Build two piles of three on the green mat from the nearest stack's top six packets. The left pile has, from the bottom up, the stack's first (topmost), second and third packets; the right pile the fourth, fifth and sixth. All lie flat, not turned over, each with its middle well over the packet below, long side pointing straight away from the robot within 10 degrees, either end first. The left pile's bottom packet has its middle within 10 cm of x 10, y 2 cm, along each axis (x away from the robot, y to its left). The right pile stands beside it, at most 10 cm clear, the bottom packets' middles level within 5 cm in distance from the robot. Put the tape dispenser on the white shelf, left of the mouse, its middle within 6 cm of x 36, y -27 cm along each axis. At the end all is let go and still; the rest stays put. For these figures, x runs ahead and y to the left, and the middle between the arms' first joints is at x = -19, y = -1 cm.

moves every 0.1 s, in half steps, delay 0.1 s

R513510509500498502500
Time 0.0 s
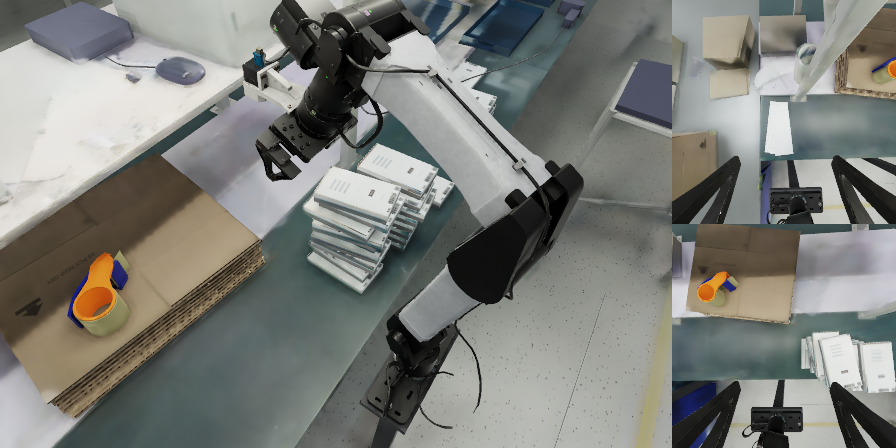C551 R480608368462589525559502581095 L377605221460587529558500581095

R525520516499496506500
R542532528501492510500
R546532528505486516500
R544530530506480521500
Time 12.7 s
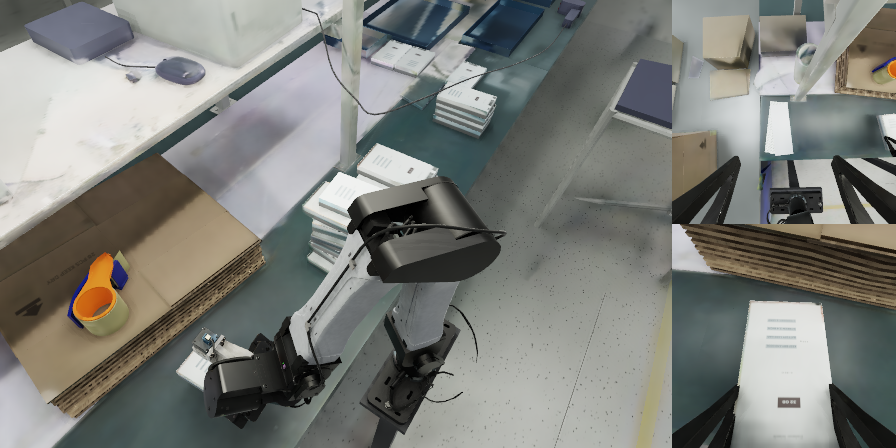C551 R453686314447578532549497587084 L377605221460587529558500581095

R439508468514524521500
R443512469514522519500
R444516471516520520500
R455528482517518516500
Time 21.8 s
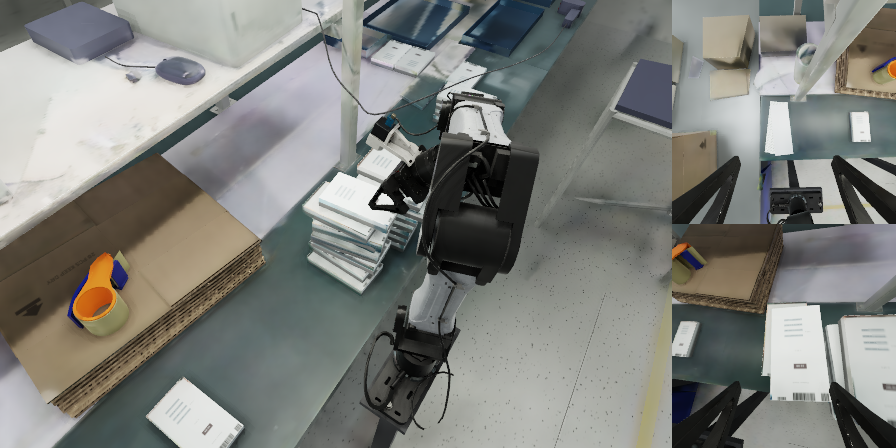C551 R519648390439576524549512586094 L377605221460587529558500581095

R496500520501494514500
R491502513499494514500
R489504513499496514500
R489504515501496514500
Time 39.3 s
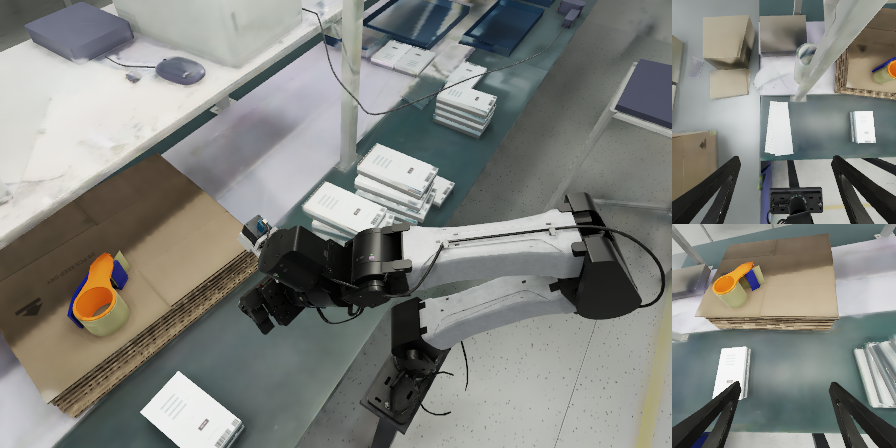C551 R469651341438568538561512578093 L377605221460587529558500581095

R543510538495476493500
R539508538494474495500
R535502535496472500500
R531500533496470502500
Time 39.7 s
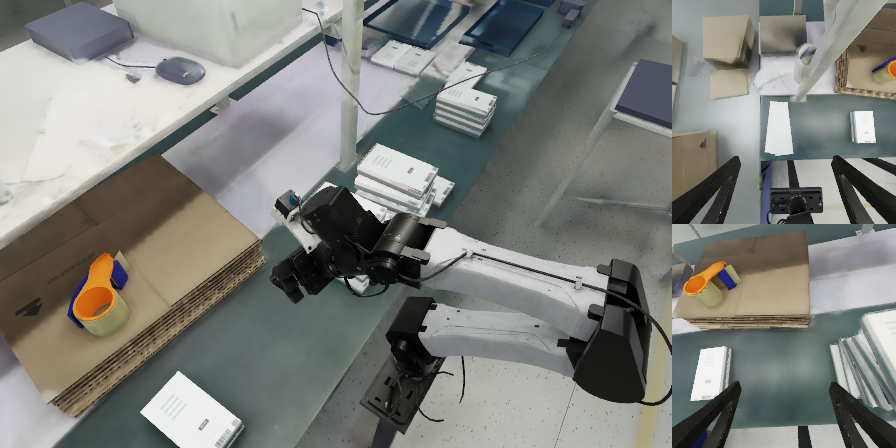C551 R480652354441571540564511576093 L377605221460587529558500581095

R527496533498468504500
R523492534497468506500
R519484538499466508500
R516474544503468512500
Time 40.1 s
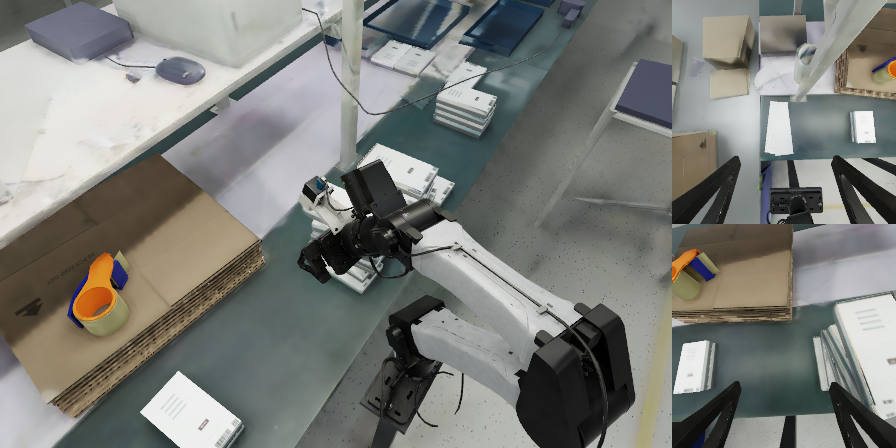C551 R490655363444575536564512576093 L377605221460587529558500581095

R518470550507468513500
R520472552507470513500
R521472556509472513500
R523472558509474513500
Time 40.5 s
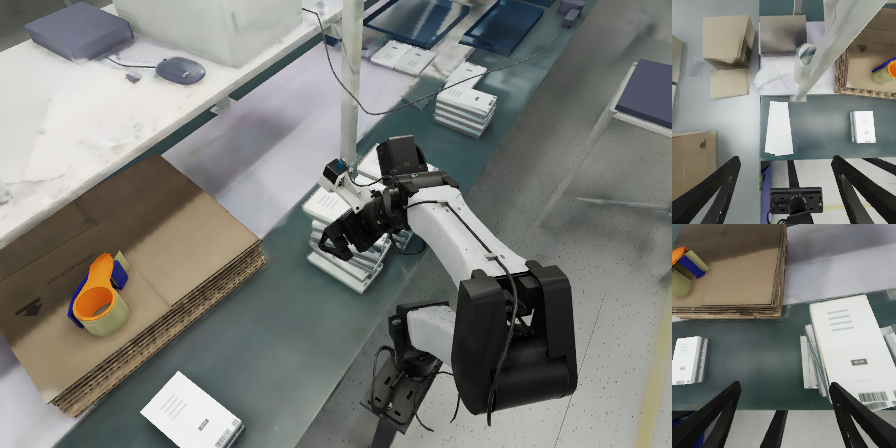C551 R497655371443576532562514577093 L377605221460587529558500581095

R525472560509478513500
R525474560509480513500
R510478541507482513500
R505482535507482513500
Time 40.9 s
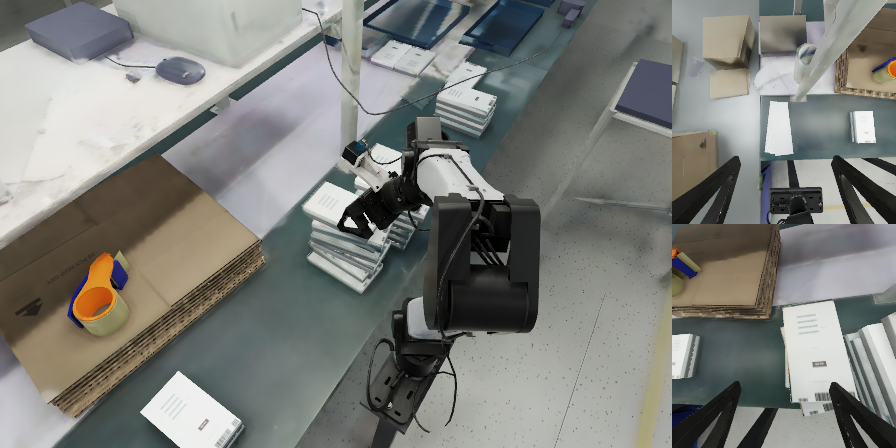C551 R506655383441576529558515580093 L377605221460587529558500581095

R503484532505484512500
R507486537505488512500
R505488533505490512500
R498490526505492512500
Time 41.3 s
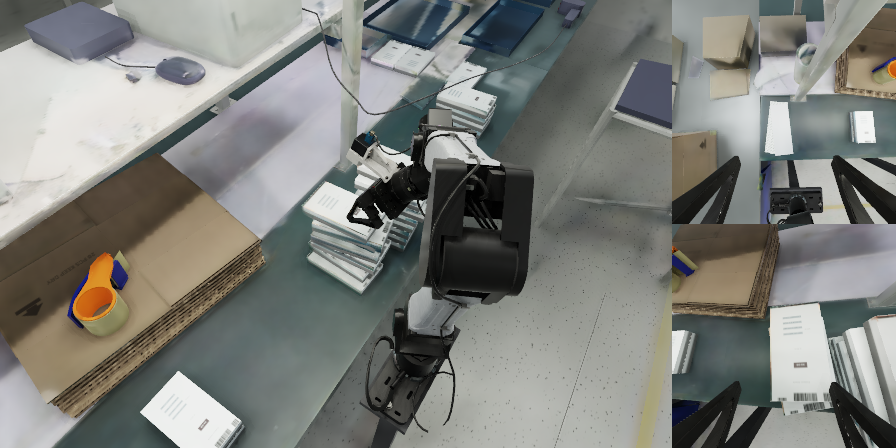C551 R509655388440575527556515582094 L377605221460587529558500581095

R492494521505492512500
R490494521505492510500
R490494523505494510500
R492494525507494511500
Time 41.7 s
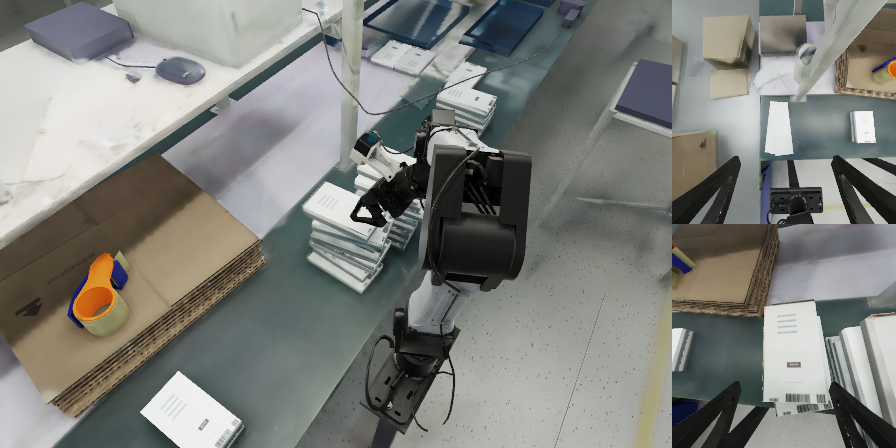C551 R511657390440575526554515583094 L377605221460587529558500581095

R492494527507496511500
R492494525505496510500
R490490521505496512500
R488486519507496513500
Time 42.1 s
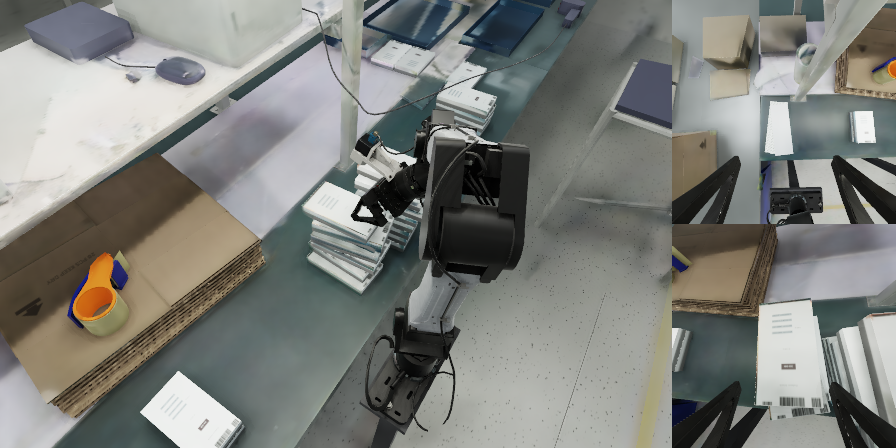C551 R511658391440576526554515583094 L377605221460587529558500581095

R489484515507496511500
R487484513507494511500
R487484511505494512500
R487484511505496512500
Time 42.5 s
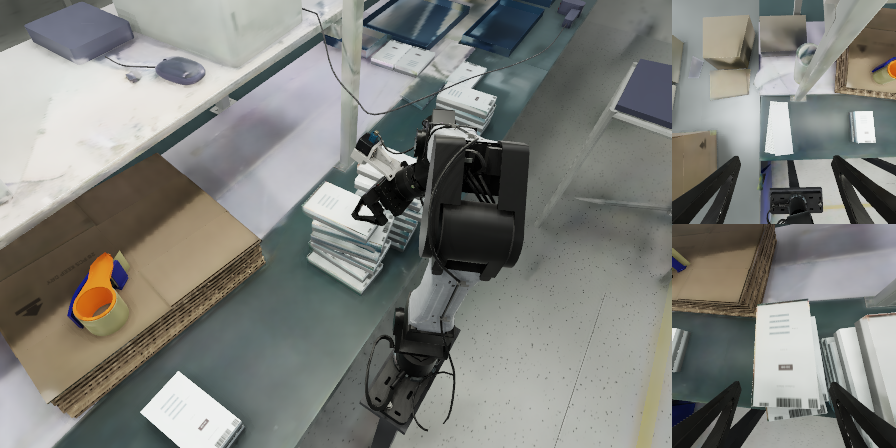C551 R512658392439575526554515583094 L377605221460587529558500581095

R487486509503496510500
R492490505501498506500
R494494503
hold
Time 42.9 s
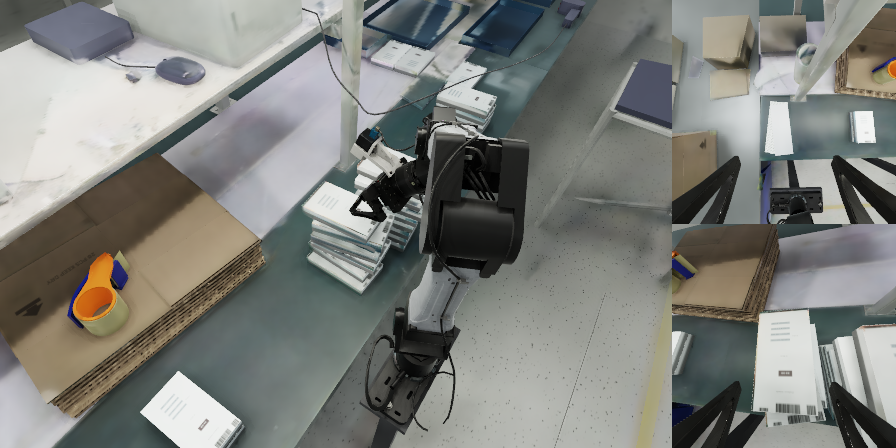C551 R510657394436572527552515584094 L377605221460587529558500581095

hold
hold
hold
R493518505500498500500
R485534511
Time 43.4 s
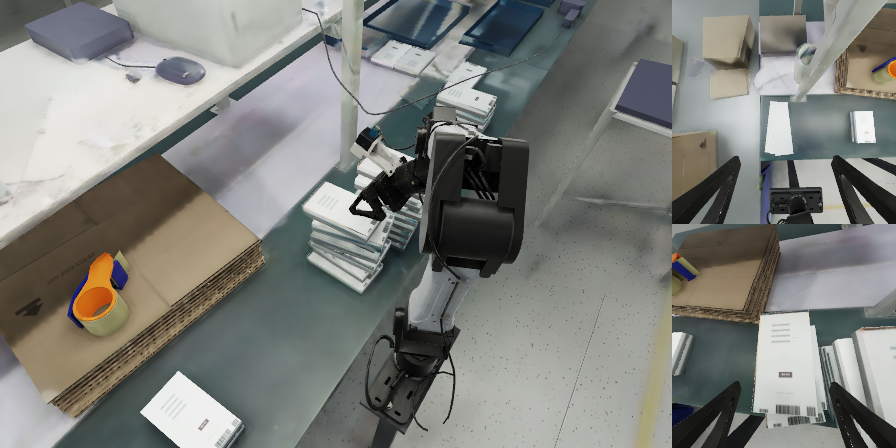C551 R510656394435572527552515584094 L377605221460587529558500581095

R479544512
R475546510
R478536502
R480528498
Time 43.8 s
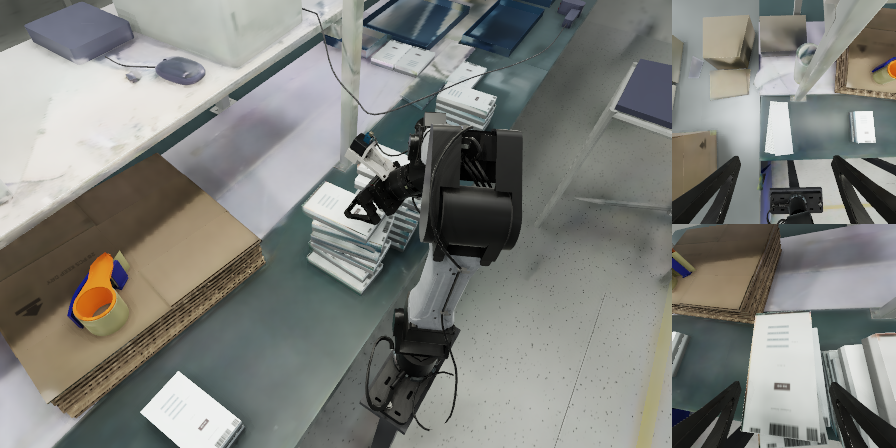C551 R507662396435571526550516585094 L377605221460587529558500581095

R485522489
R489520485
R493520487507502493500
R495520492515502487500
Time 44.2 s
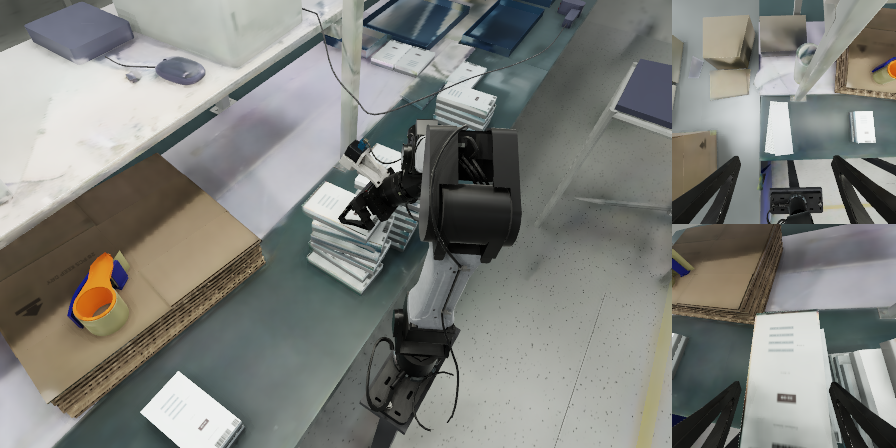C551 R505665395434571525550516585094 L377605221460587529558500581095

R498516496519502486500
R504514504523504484500
R505518507526504482500
R505514507519504486500
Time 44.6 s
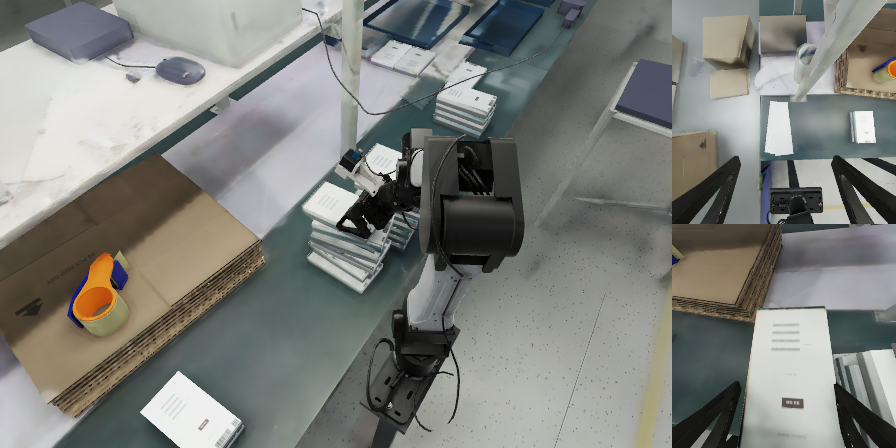C551 R504667394436571530550509586094 L377605221460587529558500581095

R507506507513504489500
R507502507509504491500
R506502503507504493500
R504502500505504494500
